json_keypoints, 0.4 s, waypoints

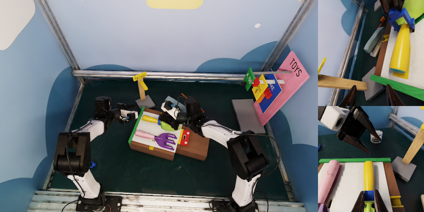R 382 36 149, 23 90 -37, 97 -25 -1, 13. L 427 173 136, 49 -80 -35, -68 -11 -72, 45. Camera -100 17 963, 56 4 -83, 4 -100 -1
{"right": {"points": [354.5, -72.1, 192.7, 365.9, 40.2, 148.6, 397.9, 32.0, 148.4]}, "left": {"points": [367.9, 268.6, 177.2, 404.8, 169.3, 112.1, 449.5, 176.5, 159.0]}}

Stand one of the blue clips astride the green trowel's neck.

{"right": {"points": [356.1, -71.6, 192.3, 374.8, 38.7, 147.8, 394.1, 33.6, 147.8]}, "left": {"points": [367.9, 268.6, 177.2, 404.7, 169.3, 111.9, 449.6, 176.5, 159.3]}}
